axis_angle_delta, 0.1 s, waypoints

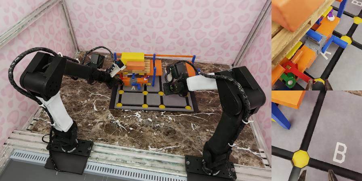R 381 -123 65, 59 23 -77, 39 -92 3, 29. L 368 150 95, 48 -60 -64, -78 -63 1, 17. Camera -278 -32 746, 67 10 -74, 15 -99 0

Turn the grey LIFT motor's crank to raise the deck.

right position: -0.8 5.2 1.4; rotation: 0.48 -0.61 -0.63 16.5; gripper: 3.1
left position: 0.0 0.1 -0.1; rotation: 0.37 -0.54 0.75 0.8; gripper: 1.2
